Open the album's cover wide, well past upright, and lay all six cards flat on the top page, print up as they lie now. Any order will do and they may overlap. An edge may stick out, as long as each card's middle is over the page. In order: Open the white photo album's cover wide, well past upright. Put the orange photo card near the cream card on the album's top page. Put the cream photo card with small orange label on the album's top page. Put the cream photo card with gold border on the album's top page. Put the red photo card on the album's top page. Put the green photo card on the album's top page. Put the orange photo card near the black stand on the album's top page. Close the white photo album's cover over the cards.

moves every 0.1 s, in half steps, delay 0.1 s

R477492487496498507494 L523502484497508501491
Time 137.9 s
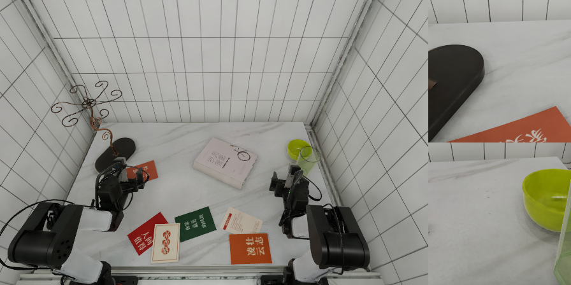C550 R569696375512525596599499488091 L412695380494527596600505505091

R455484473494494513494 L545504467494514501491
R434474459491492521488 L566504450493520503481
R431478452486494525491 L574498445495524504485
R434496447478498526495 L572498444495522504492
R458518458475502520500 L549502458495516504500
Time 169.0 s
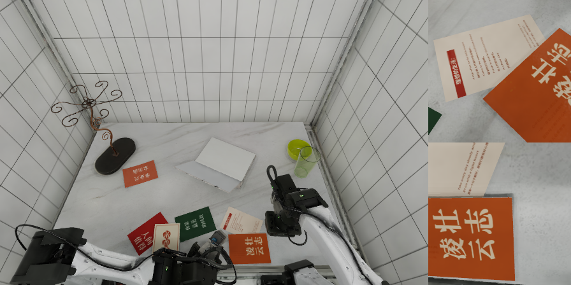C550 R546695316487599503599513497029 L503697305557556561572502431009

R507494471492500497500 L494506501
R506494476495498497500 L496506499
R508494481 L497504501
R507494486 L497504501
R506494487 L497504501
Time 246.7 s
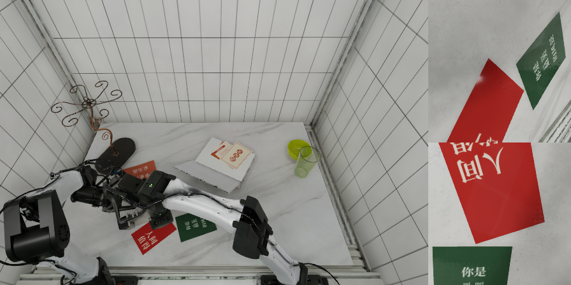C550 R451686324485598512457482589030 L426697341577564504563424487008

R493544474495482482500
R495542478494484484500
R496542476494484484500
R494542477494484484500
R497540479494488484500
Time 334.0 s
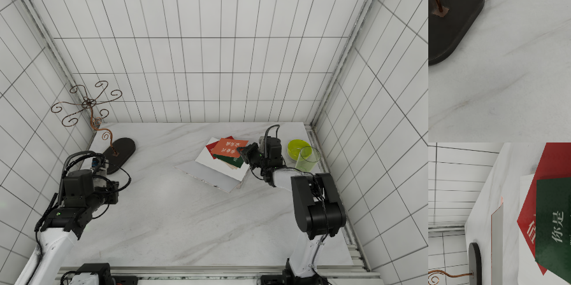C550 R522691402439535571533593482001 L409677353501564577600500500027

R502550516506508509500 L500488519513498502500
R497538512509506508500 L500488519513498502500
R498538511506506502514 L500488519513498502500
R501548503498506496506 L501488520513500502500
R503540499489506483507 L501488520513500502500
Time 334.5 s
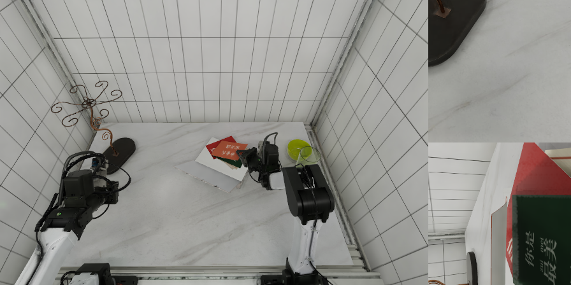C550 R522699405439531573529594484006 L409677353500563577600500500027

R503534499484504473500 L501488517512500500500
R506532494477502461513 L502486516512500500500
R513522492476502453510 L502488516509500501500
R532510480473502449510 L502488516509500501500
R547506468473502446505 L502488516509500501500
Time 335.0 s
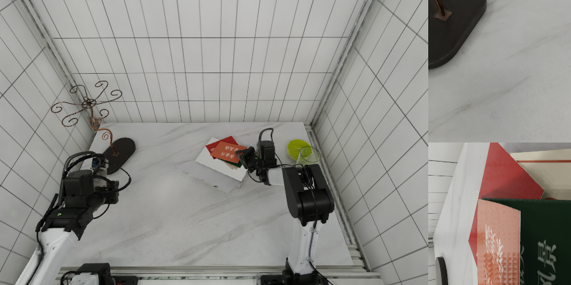C550 R523703406446547570544587475020 L409677354500562578600500500027

R554504461472502451500 L502488516509500501500
R552506460473502456500 L502488516509500501500
R546504463476502463500 L501490513509500501500
R540504469479502470500 L501492510507500500500
R534502474484504477500 L499498504
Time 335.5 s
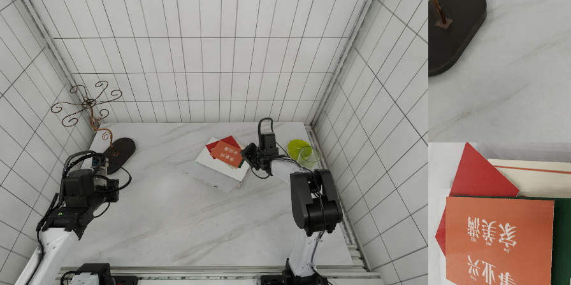C550 R528699402459566563563571467023 L409676355500560580600501500027

R530498479489504481500
R527494484491504485500
R525486488493502486500
R524482492494502487500
R523480491495504485500
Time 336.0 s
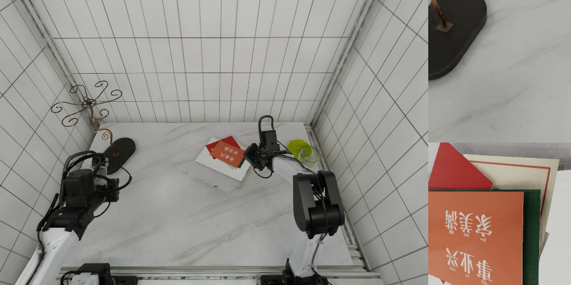C550 R531699399464573558568563463023 L409676355500559581600501500027

R520486491496504488500
R517490492497504491500
R513494494497502493500
R510496495499502494500
R511494498499502494500
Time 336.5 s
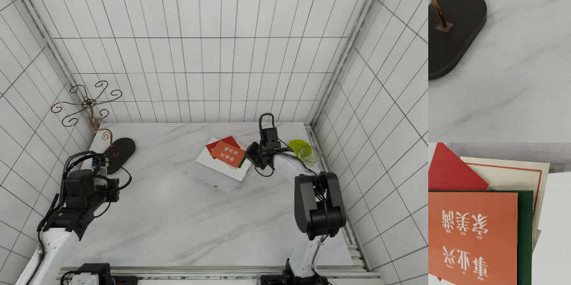C550 R533697398467575557570560462023 L409676356500559581600501500027

R511494498501504496500
R510494499501504496500
R510494499501504496500
R510492499
R510492499
R510494499
R510492499
R510492499
R510492499
R510492499
R510492499
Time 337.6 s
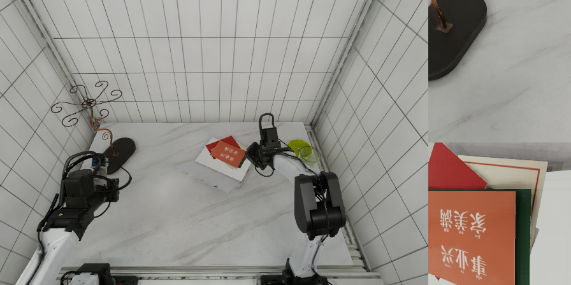C550 R533698398467576556571559461023 L409676355500559581600501500027

R507492500
R506494502
R504498501
hold
hold
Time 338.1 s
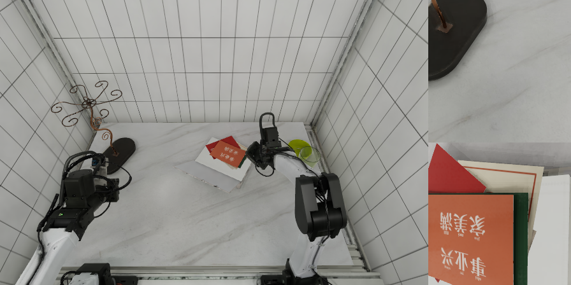C550 R534697398469576557571558461023 L409676355500559581600501500027

R503502492506494494500
R503502488512488489500
R504504476522480481507
R504508472530474476507
R502508471536468474506
R502502475540464471500
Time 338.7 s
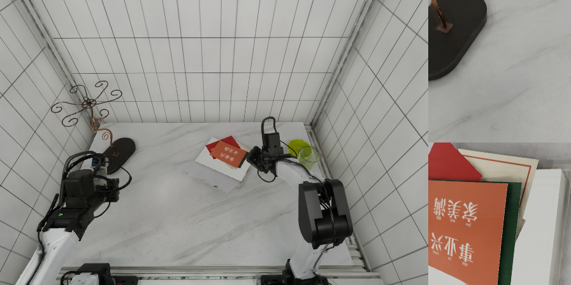C550 R535697393470574561579555472030 L409676355500559581600501500027

R499498480543462471505
R498494482544462469500
R499494480545462472505
R497494479545462472500
R498494477545462472505
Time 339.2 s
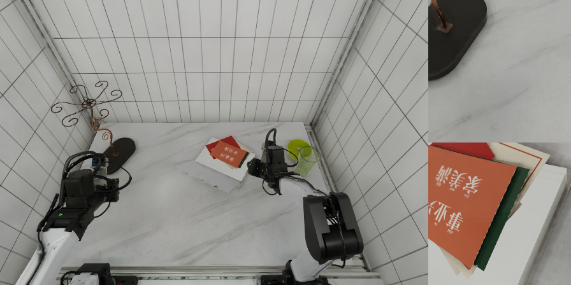C550 R536698386469565569591542501037 L409676355500559581600501500027

R494492477545460472500
R490492475545458472505
R490490475545456472500
R490490472546456473500
R489490469546456473500
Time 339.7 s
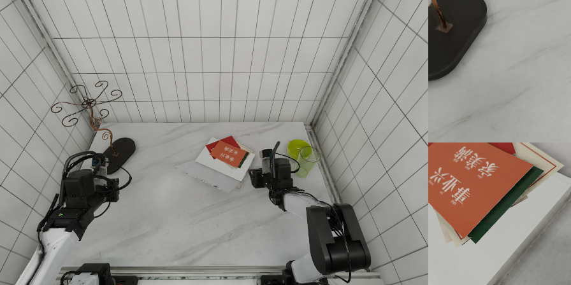C550 R538699380465555576594522528044 L409676355500559581600501500027

R486492467545456472506
R484490466545456472506
R484488466546454473506
R486490462545454472500
R485490461545454472500
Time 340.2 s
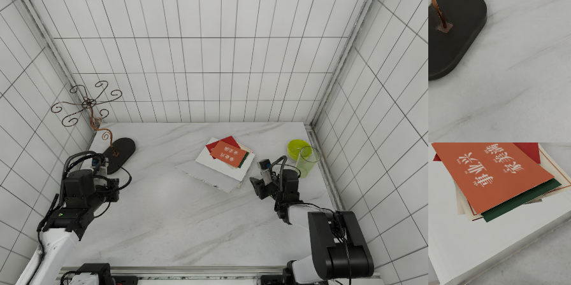C550 R539700374456544578586496550052 L409676355500559581600501500027

R484490459545454472500
R483492456544454473500
R483494453544454473500
R481496452542452472500
R480498451542452472500
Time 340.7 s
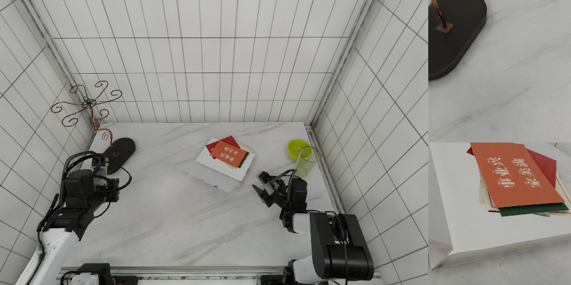C550 R540699368446534577570468563052 L409676355500559581600501500027

R481502449540452471500
R480506446539454473500
R480508454526462481500
R479510455523464484500
R481512456519468486500
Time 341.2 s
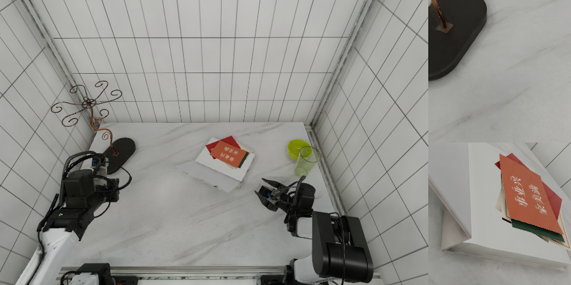C550 R540697362436528572548442565052 L409676355500559581600501500027

R483516456518470488500
R484518459511474490500
R484518459510474492500
R482518457508474491500
R484518459507474493500
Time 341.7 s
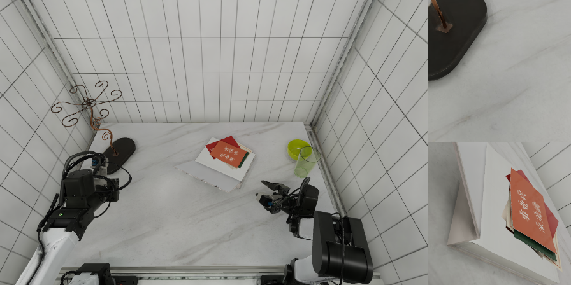C550 R540697359431525568534428561052 L409676355500559581600501500027

R483518460503478495500
R484518466500482500500
R485516471496486502500
R486516474494488506500
R486516477491490506500
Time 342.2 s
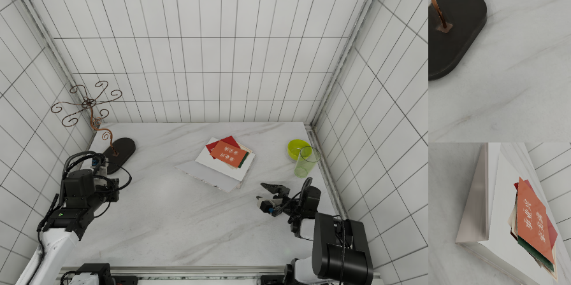C550 R540698357428525564525423558052 L409676355500559581600501500027

R486514477491492506500
R487514480490492508500
R487514480490492508500
R487514480490492508500
R487514480490492508500
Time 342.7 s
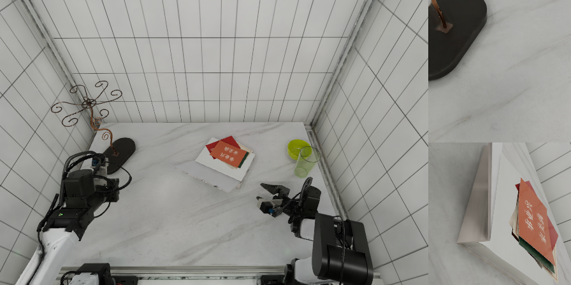C550 R540698356427526564524422558052 L409676355500559581600501500027

R487514480490492508500
R487514480490492508500
R487514480492492509500
R489512481492492509500
R489512481493492507500
R489514481490494508500
R489514481490494508500
R487514480490494508500
R489514481490494508500
R489514481490494508500
R489514481490494508500
R488514482490494508500
R487514480490494508500
R488514482491494506500
R488514482491494506500
R489512483491494506500
R489514483491494506500
R469520499491494506500
R447524516493494507500
R432530535493496507500
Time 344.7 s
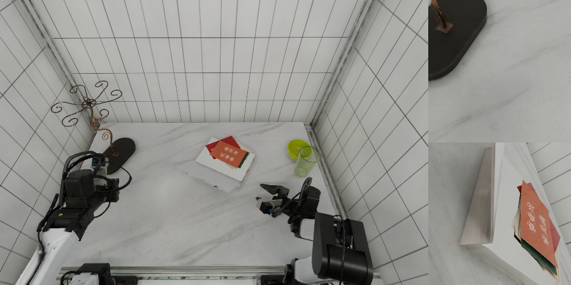C550 R538699356426526562524423560052 L409676355500559581600501500027

R434526550495502504500
R442514563501506503500
R447506566503508502500
R448512562502510504500
R464510544499510504483
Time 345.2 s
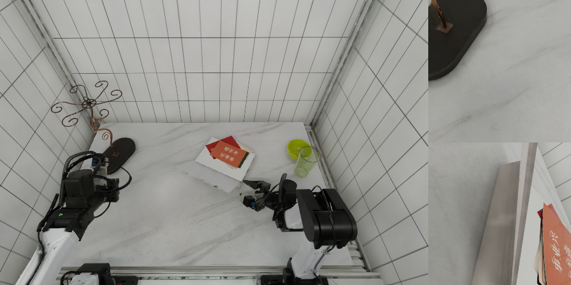C550 R524704364423527558521425563052 L409676355500559581600501500027

R479508529497508505483
R496500517494508506471
R498500511494506506480
R498504503485504509481
R497502501480504513491
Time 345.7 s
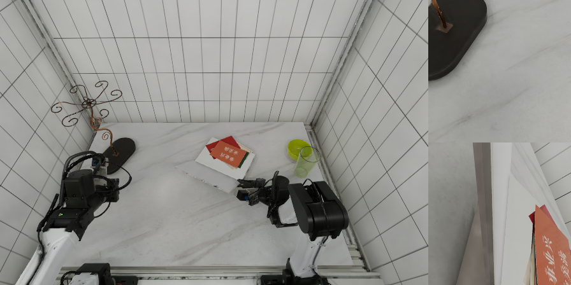C550 R521704369425526561525426562014 L409676355500559581600501500027

R498500503468504520495
R500492507461504527500
R502486508455504533500
R501486506453504536500
R504486505449502538500
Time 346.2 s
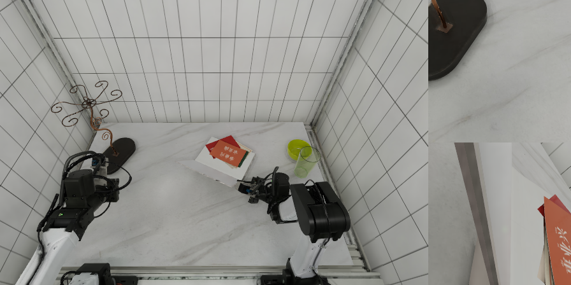C550 R521704371424529558534442574004 L409676355500559581600501500027

R502488504448502540500
R504488505447500542500
R502490504447500542500
R501490506447498542500
R499494504447498542500
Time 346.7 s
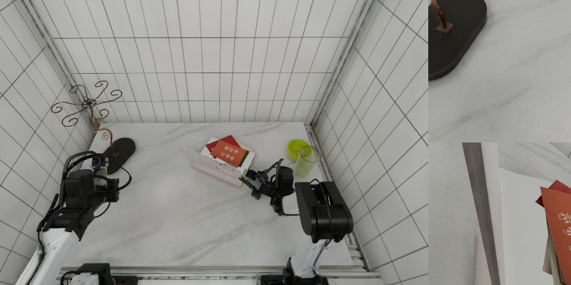C550 R523701373421528554547473584004 L409676355500559581600501500027

R499498504447498542500
R501500503446498543500
R502502504446502543500
R502504504446504543500
R501504506447506542500
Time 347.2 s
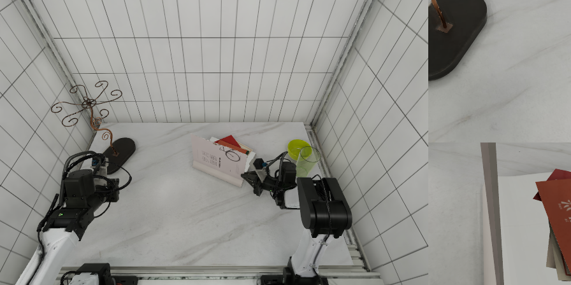C550 R525700376417525549553509584004 L409676355500559581600501500027

R503506507447508542500
R505508508446510539500
R506508509446510539500
R506510509447510537500
R508512510447512537500
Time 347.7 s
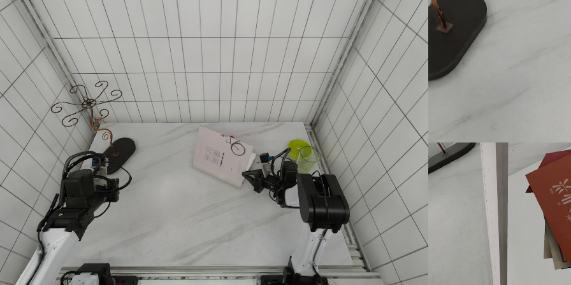C550 R526701378416523549554544572004 L409676355500559581600501500027

R507512512447512534500
R507514512447512534500
R508514513448512533500
R511516512446512532500
R511516512446512532500
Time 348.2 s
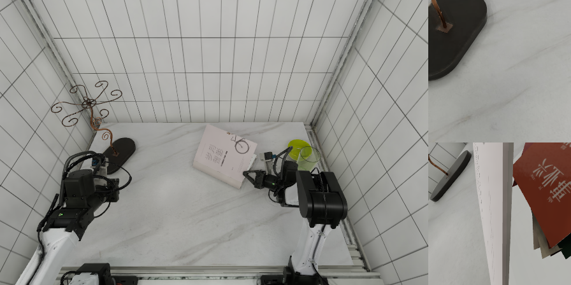C550 R528703380416523549548573549004 L409676355500559581600501500027

R511518512446512532500
R514520507450510529506
R518520502454508527506
R527514496459506523510
R531516485460504522507
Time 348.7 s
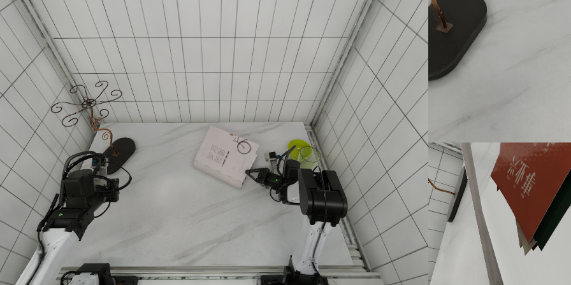C550 R531704383417524550539589522011 L409676355500559581600501500027

R532500487461502513496
R529478495463500502495
R506446520472494489494
R486432536478490479500
R464468541480492480500
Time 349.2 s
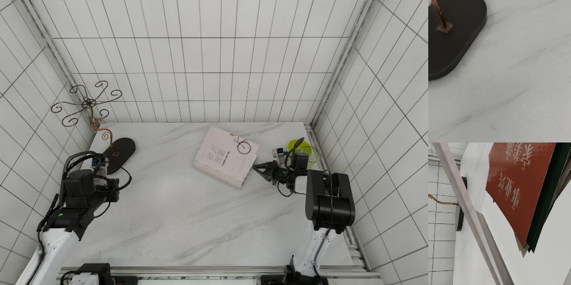C550 R538697387418530549538592505007 L409676355500559581600501500027

R445514536477494485500
R452562519475496491500
R472586517479500496500
R491596511482504498500
R497586508487504498500
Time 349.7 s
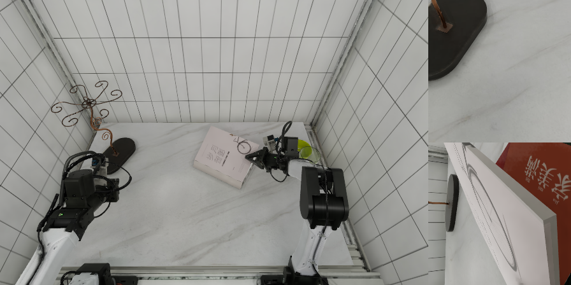C550 R530696394419540543545589501005 L409676355500559581600501500027

R498560506494502498500
R498556499494502498500
R498554496494502498500
R497558493491502499500
R497556493491502499500
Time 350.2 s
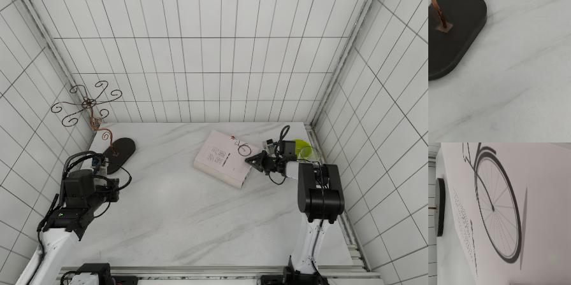C550 R531703396420542544546589498005 L409676355500559581600501500027

R497552491491502499500
R497550491491500499500
R497550491491500499500
R497554491488500500500
R497548491491500499500
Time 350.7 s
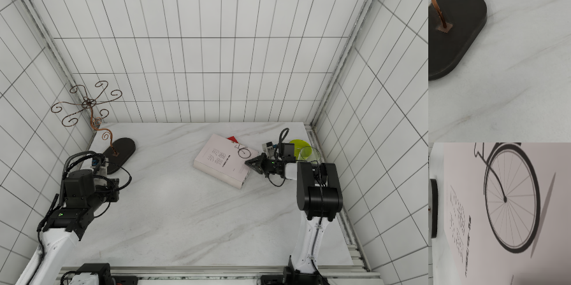C550 R531707395421543544546589496005 L409676355500559581600501500027

R497544491491500499500
R497544491491500499500
R497544491491500499500
R497544491491500499500
R498544489491500499500
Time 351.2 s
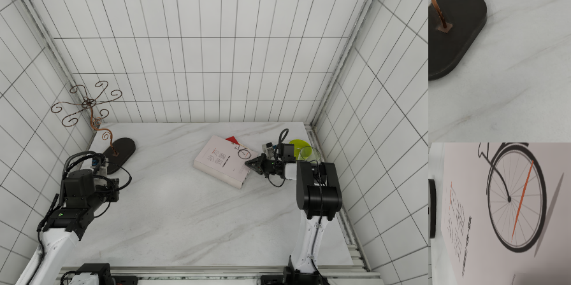C550 R531708396421543544546589496005 L409676355500559581600501500027

R498544489491500499500
R496542488489502498500
R497542486489502498500
R497542486488502497500
R497542486487502498500
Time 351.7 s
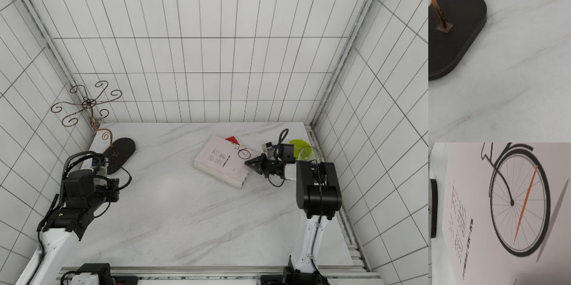C550 R531708396421542544546589498005 L409676355500559581600501500027

R498542484487502498500
R502528482487502498500
R508512481487502498500
R516488468487502498500
R522464455487502498500
R526440424489500498506
R529422404497500498506
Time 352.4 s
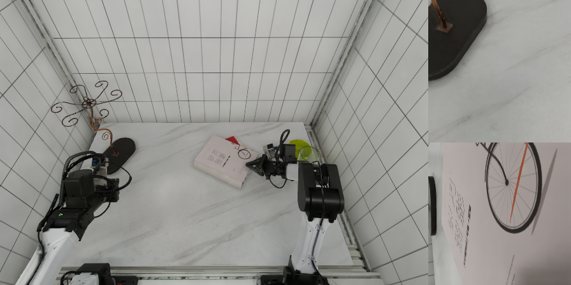C550 R533706392421545543546588493006 L409676355500559581600501500027

R523428395500498500510
R515442400499496502507
R509456406498494503500
R503472426495492504500
R503470423497492505508
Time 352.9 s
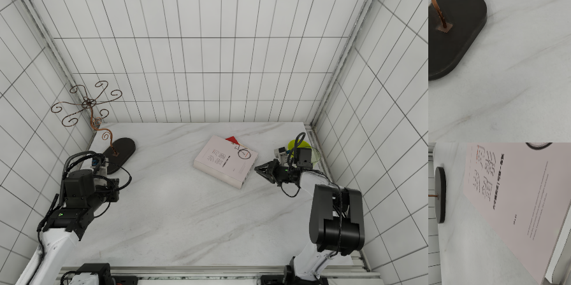C550 R539693376424547545549587492016 L409676355500559581600501500027

R504466421497492505508
R502462416496492507500
R501460425498492506500
R496468433497492508505
R494480439497492508505
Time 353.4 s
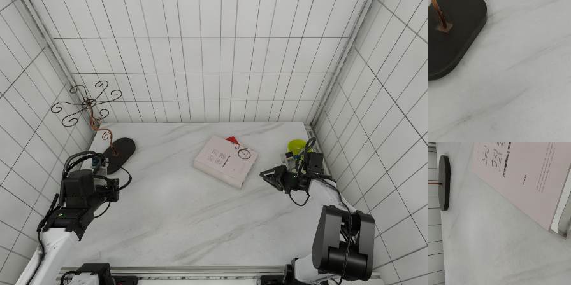C550 R542686365424547545550587493025 L409676355500559581600501500027

R494484446496494509500
R493484455497494508500
R492484461497494508500
R491484466499494509500
R493484467500494507500
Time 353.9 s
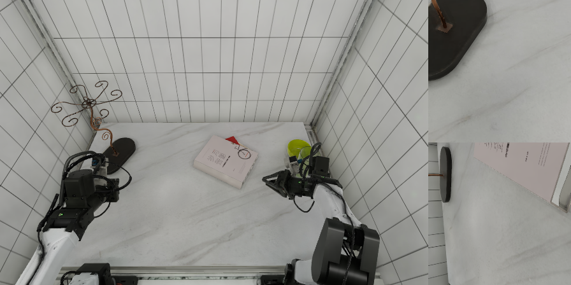C550 R543683358424548544549587492028 L409676355500559581600501500027

R492484471500494507500
R491486473500494507500
R490486475500494507500
R491486480502496508500
R491486485502496508500
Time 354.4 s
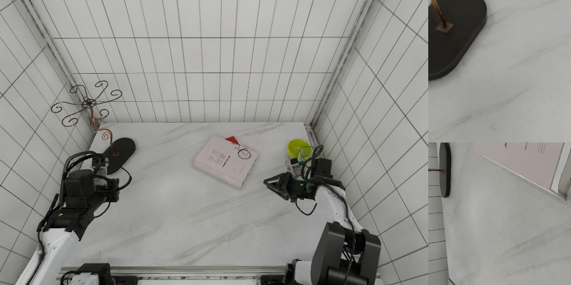C550 R543683355424548543550586491028 L409676355500559581600501500027

R490486486502496508500
R490490486502496508500
R492488487502496508500
R490488489502496508500
R490490489502496508500
R490490489502496508500
R490490489502496508500
R490488489502496508500
R490490489502496508500
R490490489502496508500
R490490489502496508500
R490490489502496508500
R490490489502496508500
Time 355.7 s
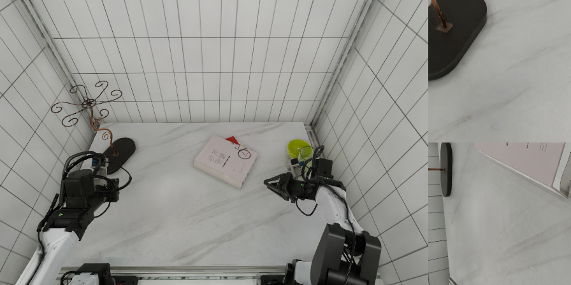C550 R543682355423548543549587491028 L409676355500559581600501500027

R492492490501496506500
R494494491
R496496495
R497498498
R498498499
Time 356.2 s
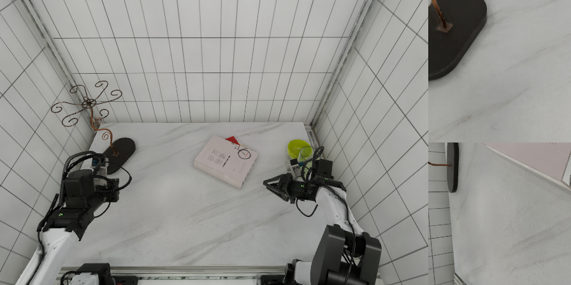C550 R542681354421546542547588493028 L409676355500559581600501500027

hold
hold
hold
hold
hold
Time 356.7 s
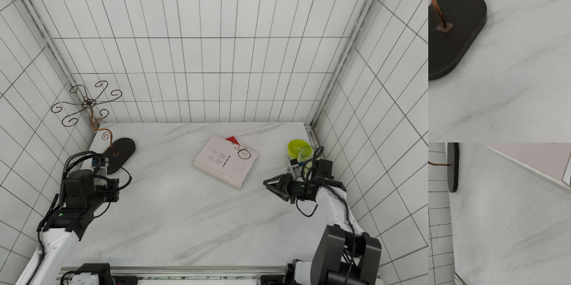C550 R542681354421546542547588493028 L409676355500559581600501500027

hold
hold
hold
hold
hold
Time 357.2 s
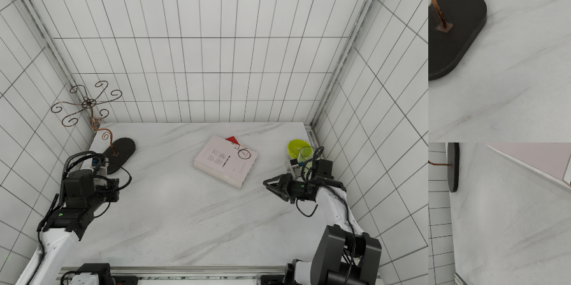C550 R542681353421545542547588493028 L409676355500559581600501500027

hold
hold
hold
hold
hold
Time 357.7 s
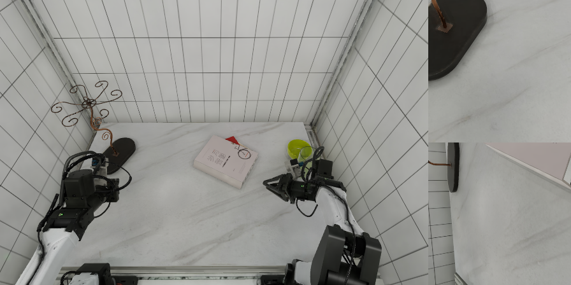C550 R542681353421545542547588493028 L409676355500559581600501500027

done
